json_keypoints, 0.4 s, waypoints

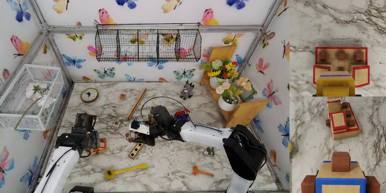R 256 105 126, 1 82 -57, 100 -1 0, 31. L 238 310 142, 46 12 -88, 22 -98 -2, 31. Camera -120 62 867, 65 0 -76, -1 -100 0
{"right": {"points": [254.9, 6.2, 194.8, 230.5, 105.0, 126.3, 281.2, 104.5, 126.3]}, "left": {"points": [182.5, 295.3, 247.0, 243.9, 285.5, 141.3, 232.7, 334.9, 142.4]}}

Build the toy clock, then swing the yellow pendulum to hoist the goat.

{"right": {"points": [255.1, 5.0, 193.8, 239.1, 104.3, 126.1, 274.2, 103.9, 126.2]}, "left": {"points": [182.5, 294.4, 238.6, 244.5, 288.8, 134.5, 237.2, 323.3, 134.3]}}
